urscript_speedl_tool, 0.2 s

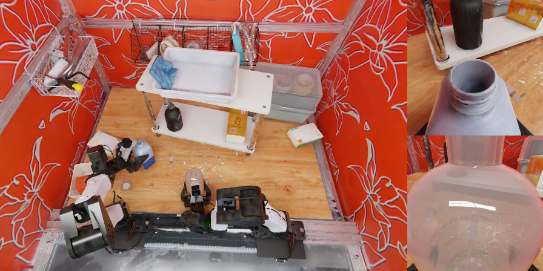R -41 880 335, -12 6 99, 99 0 13, 74. L -274 827 456, 61 37 70, 75 -1 -66, 64. Camera 932, 0 84 55, 100 0 0

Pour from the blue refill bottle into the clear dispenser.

speedl(in_tool([0.000, 0.000, 0.000, 0.00, 0.00, 0.00]), a=5) # right
rq_move(167) # right
speedl(in_tool([0.000, -0.002, -0.001, 0.01, -0.01, 0.00]), a=5) # left
rq_move(190) # left
